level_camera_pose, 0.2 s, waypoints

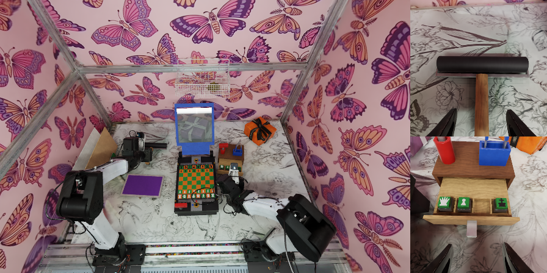R 128 830 396, 11 62 78, 99 -3 -11, 56. L -326 815 548, 3 71 70, 100 0 -5, 57. Camera 888, 0 78 63, 100 1 0
R532707349511562578599497489056 L418704387503571570600500495057

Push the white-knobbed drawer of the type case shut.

R529707350511549586599504485055
